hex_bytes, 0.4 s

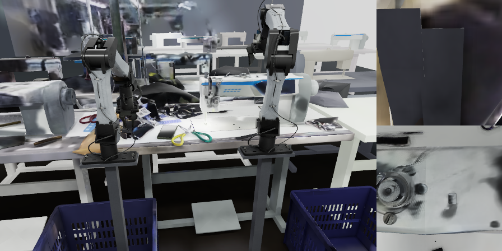R 324 198 1221, -4 87 48, 99 -1 11, 85. L -284 470 1153, -1 100 6, 99 0 16, 31. Camera 510, 0 38 92, 100 1 0

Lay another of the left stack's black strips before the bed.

8008008008017F98011127FD8007F9800800800AFD
